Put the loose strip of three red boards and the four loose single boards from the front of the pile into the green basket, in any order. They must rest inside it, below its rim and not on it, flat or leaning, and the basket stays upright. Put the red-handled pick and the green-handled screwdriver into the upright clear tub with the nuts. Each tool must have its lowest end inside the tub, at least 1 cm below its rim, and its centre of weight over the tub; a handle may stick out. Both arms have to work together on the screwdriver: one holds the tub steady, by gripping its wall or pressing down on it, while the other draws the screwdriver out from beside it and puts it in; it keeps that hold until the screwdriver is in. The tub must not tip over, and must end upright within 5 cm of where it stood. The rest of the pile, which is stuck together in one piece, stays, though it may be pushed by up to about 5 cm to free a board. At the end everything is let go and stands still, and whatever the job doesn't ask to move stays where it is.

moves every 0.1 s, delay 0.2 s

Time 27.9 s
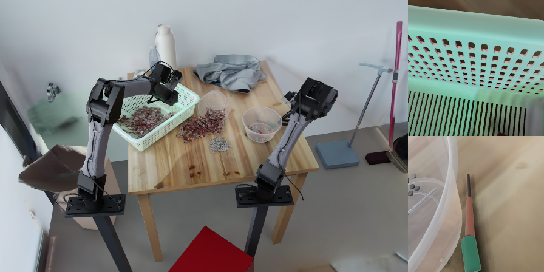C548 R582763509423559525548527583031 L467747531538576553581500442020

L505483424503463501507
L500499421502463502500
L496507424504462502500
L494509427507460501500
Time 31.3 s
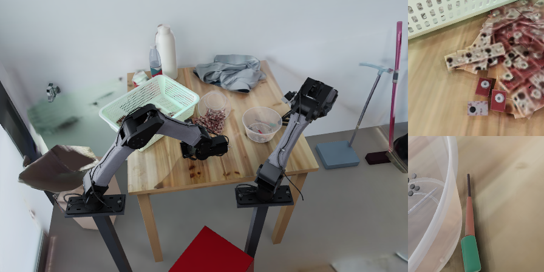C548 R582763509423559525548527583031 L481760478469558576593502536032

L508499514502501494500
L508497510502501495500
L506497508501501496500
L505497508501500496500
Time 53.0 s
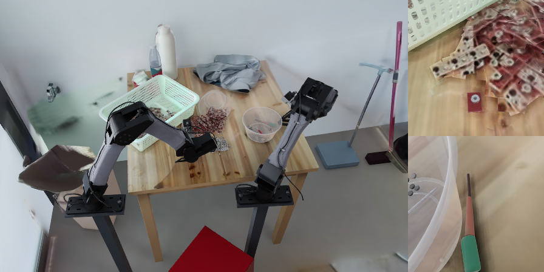C548 R582763509423559525548527583031 L481760481488554583599501514010

hold
hold
hold
hold
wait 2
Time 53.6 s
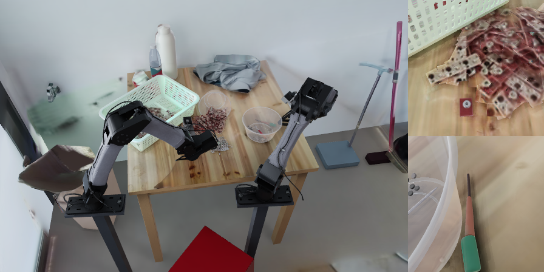C548 R582763509423559525548527583031 L482758481490553584599498513010

L500502500
L500503500
L500503500
L499503500
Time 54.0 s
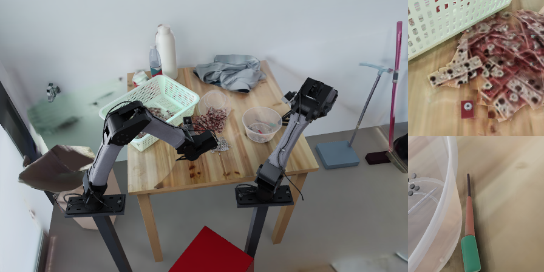C548 R582763509423559525548527583031 L482757481489552585599498514010

L498487503498504501491
L497470506496508502491
L496446511494514502491
L494427516492519502491
L486426528490523503491
L482437536488527506491
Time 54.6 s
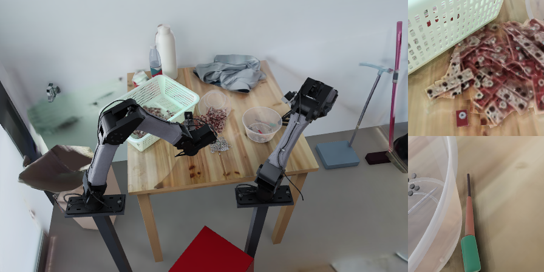C548 R582763509423559525548527583031 L483748482495553585600499507010

L481458549487530507491
L483472556487532507491
L484486560487533506491
L488494561488534504491
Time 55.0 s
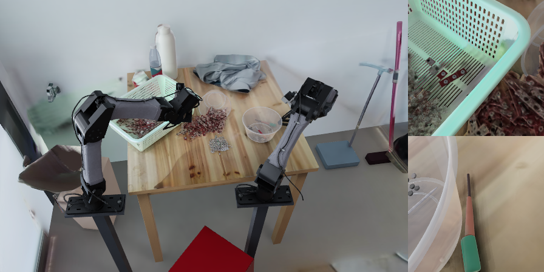C548 R582763509423559525548527583031 L475729497507560580600501491010

L493515559488536503491
L494537554486538504491
L499560538486538503491
L504569526487537501491
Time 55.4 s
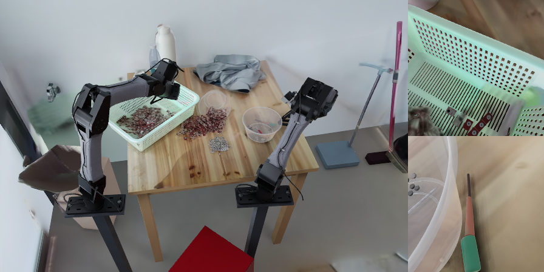C548 R582763509423559525548527583031 L465725520520567571595504470010

L510571515490535499491
L514566514493533496491
L514548513498526494491
L514533513502519492491
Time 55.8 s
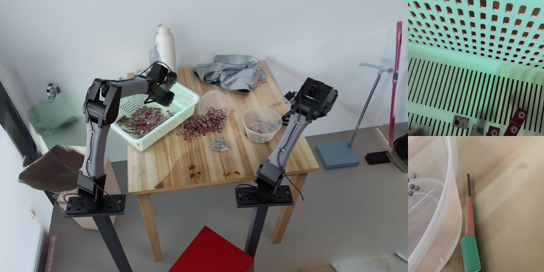C548 R582763509423559525548527583031 L461747528529580553586503448010

L514511512505513491491
L514499511506510491491
L510497508504508492514
L508499506503507493510
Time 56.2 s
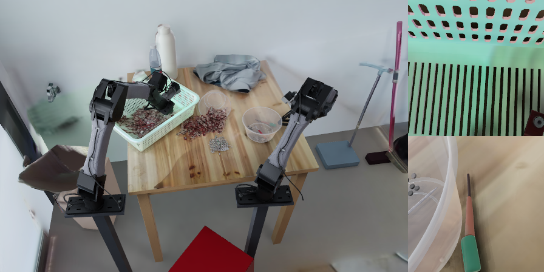C548 R582763509423559525548527583031 L462763529536583542576500435010

L507500505502506494508
L506500505502505494500
L505501504501504495500
L504502502500503496500
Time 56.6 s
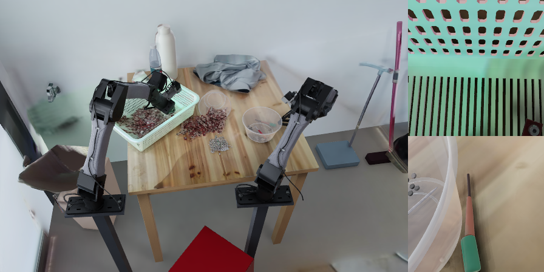C548 R582763509423559525548527583031 L463762531540581543574500432020

L503502500500502497500
L503500499
hold
L500501498
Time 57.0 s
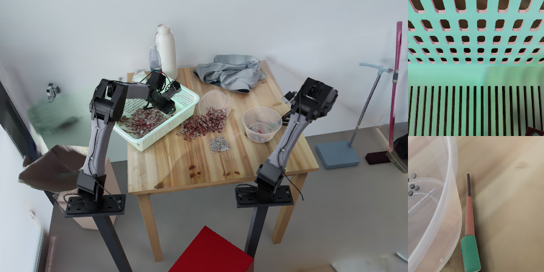C548 R582763509423559525548527583031 L464762532544579543572498430020

L499502498
L499501498
L499502498
L499502498
L499501498
L499501498
hold
